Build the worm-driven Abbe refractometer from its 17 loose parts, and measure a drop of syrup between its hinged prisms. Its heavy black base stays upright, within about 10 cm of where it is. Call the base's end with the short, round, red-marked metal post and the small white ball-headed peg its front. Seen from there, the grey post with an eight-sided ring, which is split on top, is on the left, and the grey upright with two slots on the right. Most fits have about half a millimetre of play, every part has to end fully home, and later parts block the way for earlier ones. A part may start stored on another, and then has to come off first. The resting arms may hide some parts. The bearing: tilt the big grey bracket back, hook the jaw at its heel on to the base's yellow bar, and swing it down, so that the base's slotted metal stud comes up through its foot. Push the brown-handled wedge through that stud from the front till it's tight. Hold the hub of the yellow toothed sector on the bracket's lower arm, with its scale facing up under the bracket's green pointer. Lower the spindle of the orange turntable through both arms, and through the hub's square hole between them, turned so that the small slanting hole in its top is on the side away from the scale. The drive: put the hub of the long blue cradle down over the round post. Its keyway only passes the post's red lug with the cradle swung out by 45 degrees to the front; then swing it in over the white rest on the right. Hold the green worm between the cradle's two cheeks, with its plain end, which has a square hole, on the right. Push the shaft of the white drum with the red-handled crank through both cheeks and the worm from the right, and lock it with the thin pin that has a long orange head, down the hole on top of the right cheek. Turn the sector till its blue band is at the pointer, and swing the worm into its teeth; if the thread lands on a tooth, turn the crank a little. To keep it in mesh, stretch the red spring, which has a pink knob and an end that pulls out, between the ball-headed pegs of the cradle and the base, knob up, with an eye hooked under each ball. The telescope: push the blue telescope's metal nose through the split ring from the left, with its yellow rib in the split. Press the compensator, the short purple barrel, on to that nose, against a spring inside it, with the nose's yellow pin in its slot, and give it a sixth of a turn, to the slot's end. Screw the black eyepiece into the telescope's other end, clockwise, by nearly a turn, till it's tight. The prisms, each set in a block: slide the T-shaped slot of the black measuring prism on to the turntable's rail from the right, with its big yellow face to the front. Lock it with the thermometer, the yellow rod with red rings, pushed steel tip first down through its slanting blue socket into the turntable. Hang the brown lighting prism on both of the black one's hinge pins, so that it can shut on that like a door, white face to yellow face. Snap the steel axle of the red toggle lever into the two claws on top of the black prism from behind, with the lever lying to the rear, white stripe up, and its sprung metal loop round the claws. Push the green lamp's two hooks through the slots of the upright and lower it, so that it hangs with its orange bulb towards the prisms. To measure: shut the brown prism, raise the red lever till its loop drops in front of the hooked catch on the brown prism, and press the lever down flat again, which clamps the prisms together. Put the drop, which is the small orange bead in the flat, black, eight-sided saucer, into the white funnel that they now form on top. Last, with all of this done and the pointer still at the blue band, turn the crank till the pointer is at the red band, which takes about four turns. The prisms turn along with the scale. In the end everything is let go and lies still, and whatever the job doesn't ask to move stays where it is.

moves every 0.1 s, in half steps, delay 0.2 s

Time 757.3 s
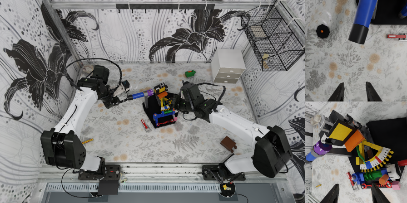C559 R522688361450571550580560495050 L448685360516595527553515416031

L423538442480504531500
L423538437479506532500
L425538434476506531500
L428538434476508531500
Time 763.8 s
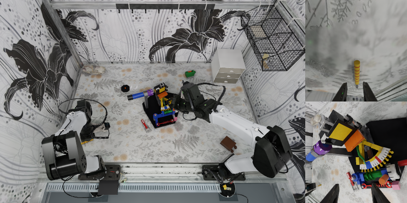C559 R522688361450571550580560495050 L410718325477597490538500407022

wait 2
L501506497
L498512496
L497516495
L495518498
L491518505
L491512509
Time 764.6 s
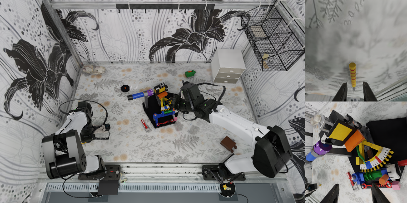C559 R522688361450571550580560495050 L411720323477597488538497408022

L492506511
L493502513
L494502510
L496502509
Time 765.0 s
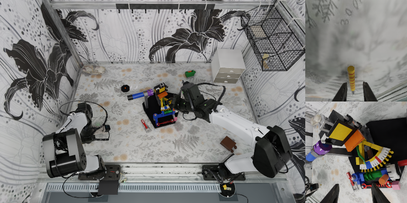C559 R522688361450571550580560495050 L410722323477597488538498408022

L497502506
L497502506
L497500506
L495500507
L495500507
L497500506
L498500508
L498500508
L498500508
L498500508
L498500508
L497500506
L498500505
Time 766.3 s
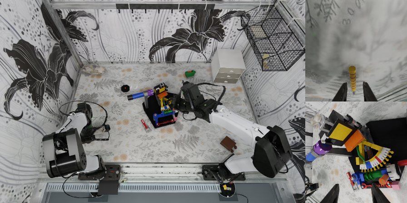C559 R522688361450571550580560495050 L410722323477597489538498408022

hold
hold
hold
hold
